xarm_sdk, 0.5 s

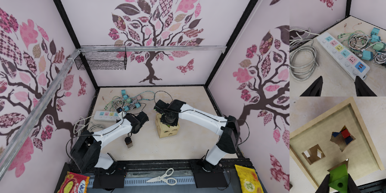R 238 -76 168, 25 -8 -96, -32 -95 0, 28. L 270 248 178, 64 60 -48, 68 -73 -1, 52. Camera -139 85 884, 65 -1 -76, -2 -100 -1
right.set_servo_cartesian([238.4, -76.4, 168.2, -180.0, -15.2, -18.5])
right.set_gripper_position(255)
left.set_servo_cartesian([270.5, 248.0, 178.0, -178.8, -61.3, 41.8])
left.set_gripper_position(474)

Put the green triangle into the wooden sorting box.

right.set_servo_cartesian([239.5, -76.4, 156.3, -180.5, -15.0, -18.3])
right.set_gripper_position(0)
left.set_servo_cartesian([270.5, 248.0, 178.0, -179.0, -61.3, 42.1])
left.set_gripper_position(469)
